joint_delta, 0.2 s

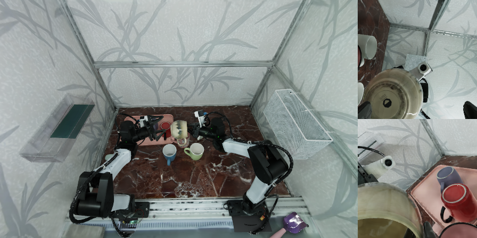R joints 27 101 53 41 -40 30, 378 7 212, 39 92 -10, 73 -37 -58, 7. L joints -5 77 41 33 52 -96, 355 134 267, 52 -85 -4, 16 5 99, 96. Camera -128 51 889, 64 -1 -77, -2 -100 0

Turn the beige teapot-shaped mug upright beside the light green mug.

R509316532139517349493 L530494486476536543501
